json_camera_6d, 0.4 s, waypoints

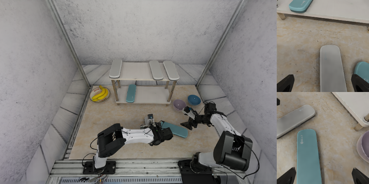R 336 199 850, -61 17 77, 50 -67 55, 94. L 77 236 834, -13 -21 97, 99 -13 10, 93. Camera 900, 1 -66 -75
{"right": {"position": [0.336, 0.199, 0.850], "rotation": [-0.610, -0.725, -0.321, 0.503, -0.666, 0.551], "gripper": 0.094}, "left": {"position": [0.077, 0.236, 0.834], "rotation": [-0.101, -0.969, -0.224, 0.987, -0.127, 0.103], "gripper": 0.093}}

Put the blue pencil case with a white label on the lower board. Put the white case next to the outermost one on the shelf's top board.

{"right": {"position": [0.335, 0.255, 0.860], "rotation": [-0.619, -0.689, -0.376, 0.384, -0.684, 0.621], "gripper": 0.094}, "left": {"position": [0.095, 0.280, 0.842], "rotation": [-0.080, -0.950, -0.301, 0.985, -0.122, 0.125], "gripper": 0.094}}
